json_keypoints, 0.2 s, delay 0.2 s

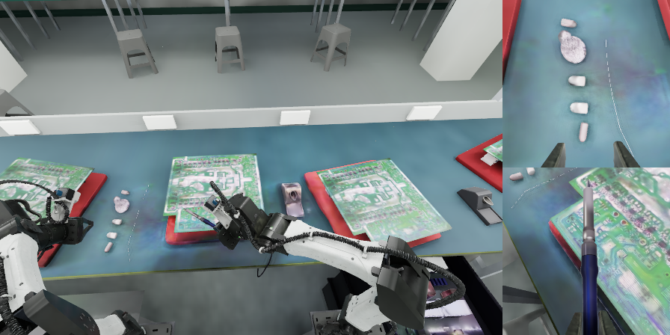R 254 63 172, 38 65 -66, 83 -55 -6, 12. L 281 466 186, 62 -7 -78, -11 -99 1, 35. Camera -62 -18 830, 64 -4 -77, -6 -100 0
{"right": {"points": [208.0, -14.5, 251.3, 240.5, 72.2, 173.4, 267.1, 54.4, 171.3]}, "left": {"points": [206.5, 474.7, 279.5, 277.5, 438.4, 185.7, 283.7, 493.1, 185.4]}}

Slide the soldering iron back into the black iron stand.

{"right": {"points": [244.8, -137.3, 262.2, 289.4, -68.0, 174.4, 298.8, -84.6, 168.3]}, "left": {"points": [193.7, 455.3, 315.7, 257.0, 427.1, 213.8, 256.9, 483.4, 213.7]}}
